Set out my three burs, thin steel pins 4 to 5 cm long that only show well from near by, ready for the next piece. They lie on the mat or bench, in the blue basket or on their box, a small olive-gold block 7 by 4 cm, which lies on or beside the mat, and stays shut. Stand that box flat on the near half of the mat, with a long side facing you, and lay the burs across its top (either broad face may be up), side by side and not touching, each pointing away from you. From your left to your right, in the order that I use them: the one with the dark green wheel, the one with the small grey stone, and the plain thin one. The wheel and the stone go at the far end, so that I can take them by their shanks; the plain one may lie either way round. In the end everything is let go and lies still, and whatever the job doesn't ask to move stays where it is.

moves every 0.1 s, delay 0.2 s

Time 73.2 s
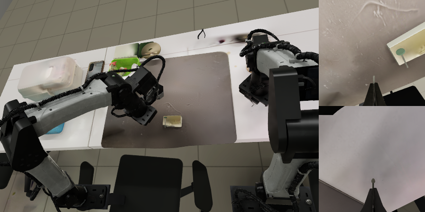C559 R535672332500600498565498424001 L443666325503600501580498440001

L529505499496472504500
L519507498497477505500
L513508498497480505500
L509509499497482505500
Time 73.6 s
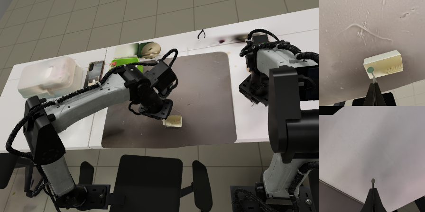C559 R535672332500600498565498424001 L457664325504600501593496462001

L509509500497484505500
L508510500497487505500
L505511499498490505500
L502513499498492505500
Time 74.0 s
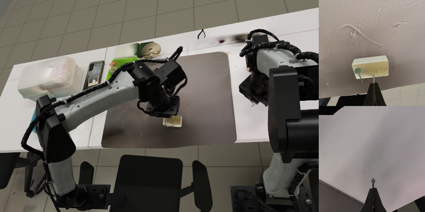C559 R535672332500600497565498424001 L462664325504600500597496478001

L500515499498494505500
L501516500498495505500
L502518501498495504500
L501517500499496504500
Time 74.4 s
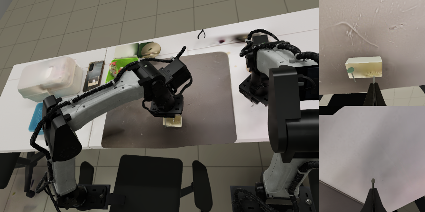C559 R535672332500600497565498424001 L465664325503600500599497485001

L499515500499497504500
L499512501499498504500
L498512502499499504500
L497512501499500504500
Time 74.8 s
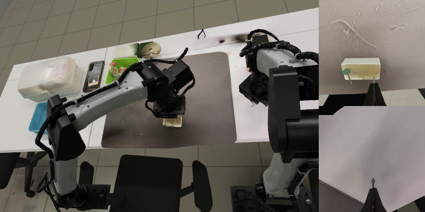C559 R535672332500600497565498424001 L466665325503600499599497489001

L495513500499500504500
L495513500499500504500
L495512500499500504500
L496509500499500503500
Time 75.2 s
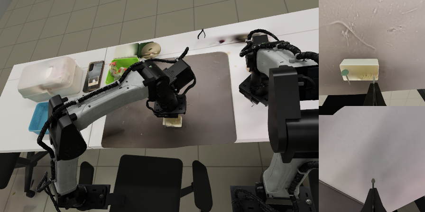C559 R535672332500600497565498424001 L467666325503600499599497489001

L497504500
L498500501
L498499501
L498499501
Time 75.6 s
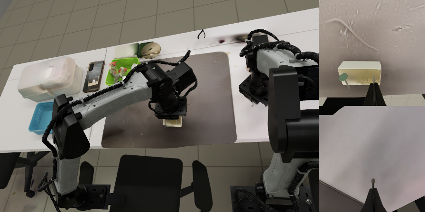C559 R535672332500600497565498424001 L466669325500600498599500489001

L498499501
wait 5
L499502501
L498504501
L499506501
L499508501
L500508501
L501508502
L502507503
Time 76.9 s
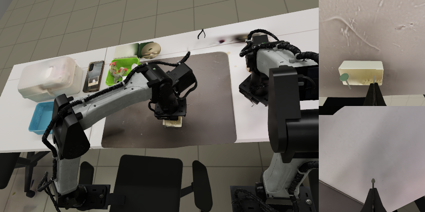C559 R535672332500600497565498424001 L465669324499600497599501489001

L504505504
L504505504502501498500
L505504505502501498500
L505504505502501498500
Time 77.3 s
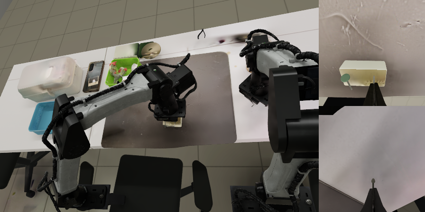C559 R535672332500600497565498424001 L465670323498600496599502489001

L505503504
L503503503
L501503502
L500502501
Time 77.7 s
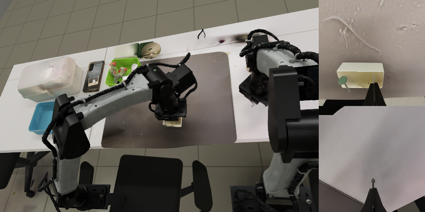C559 R535672332500600497565498424001 L466671324500600497599500489001

hold
hold
hold
L499501500500500500510
